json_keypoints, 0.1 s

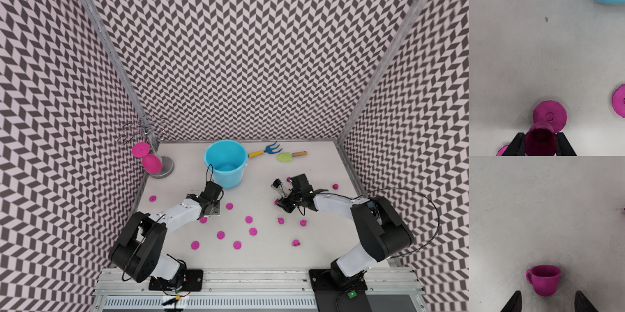R 319 -141 33, 36 38 -85, 73 -68 1, 44. L 282 198 46, 41 3 -91, 1 -100 -3, 26. Camera -102 65 887, 64 2 -77, 0 -100 -2
{"right": {"points": [275.4, -186.5, 135.1, 295.8, -119.5, 32.6, 342.4, -163.0, 33.3]}, "left": {"points": [232.7, 194.1, 155.1, 281.9, 175.2, 45.0, 281.6, 220.8, 46.4]}}

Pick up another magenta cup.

{"right": {"points": [276.5, -184.0, 122.1, 295.6, -116.7, 19.3, 342.4, -161.7, 19.1]}, "left": {"points": [237.5, 189.9, 151.9, 288.9, 171.0, 43.4, 289.0, 209.8, 43.6]}}
